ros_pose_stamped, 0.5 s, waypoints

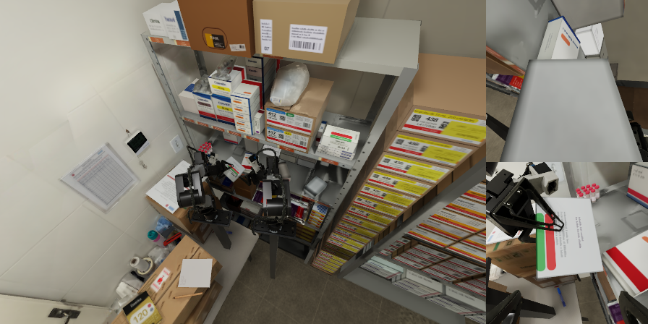R 234 13 136, 29 86 -42, 87 -43 -26, 93. L 254 122 124, 56 -64 -53, 19 -53 83, 63. Camera -394 -204 1078, 58 21 -78, 21 -97 -11
right_pose: {position: {x: 0.2338, y: 0.0127, z: 0.1358}, orientation: {x: -0.750, y: -0.384, z: -0.387, w: 0.374}}
right_gripper: {position: 0.0932}
left_pose: {position: {x: 0.2536, y: 0.1220, z: 0.1241}, orientation: {x: 0.846, y: 0.221, z: 0.217, w: 0.433}}
left_gripper: {position: 0.0629}

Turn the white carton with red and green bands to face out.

right_pose: {position: {x: 0.2550, y: 0.0439, z: 0.1221}, orientation: {x: -0.743, y: -0.390, z: -0.393, w: 0.376}}
left_pose: {position: {x: 0.2534, y: 0.1219, z: 0.1239}, orientation: {x: 0.846, y: 0.220, z: 0.218, w: 0.434}}
left_gripper: {position: 0.0588}
